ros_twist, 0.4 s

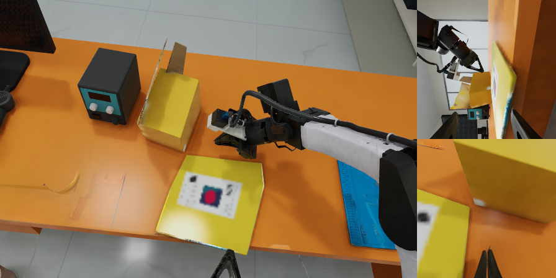R 453 -56 49, 17 74 -65, 98 -4 21, 0. L 171 -80 39, 99 -17 -3, -3 -1 -100, 59. Camera 1 1 705, 57 -4 -82, 4 -100 7

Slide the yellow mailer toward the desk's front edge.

right_twist: {linear: {x: -0.004, y: 0.014, z: -0.025}, angular: {x: -0.02, y: 0.16, z: 0.02}}
right_gripper: {position: 0.000}
left_twist: {linear: {x: 0.021, y: -0.016, z: -0.024}, angular: {x: 0.00, y: -0.01, z: 0.06}}
left_gripper: {position: 0.059}
